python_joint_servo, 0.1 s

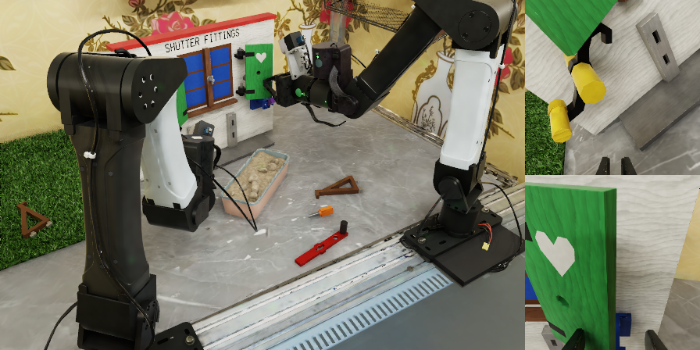R joints 19 96 38 50 9 2, 447 -166 179, 97 20 -14, 20 -98 -1, 42. L joints -44 106 25 62 -37 22, 352 118 80, 96 -7 -26, -21 -82 -53, 10. Camera -355 291 545, 73 -39 -56, -47 -88 0
right.servo_j([0.331, 1.683, 0.669, 0.869, 0.150, 0.038])
right.gripper.move(0.042)
left.servo_j([-0.769, 1.852, 0.429, 1.087, -0.640, 0.381])
left.gripper.move(0.010)

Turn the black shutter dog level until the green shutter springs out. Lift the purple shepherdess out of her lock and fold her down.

right.servo_j([0.339, 1.590, 0.630, 0.736, 0.160, 0.043])
left.gripper.move(0.009)
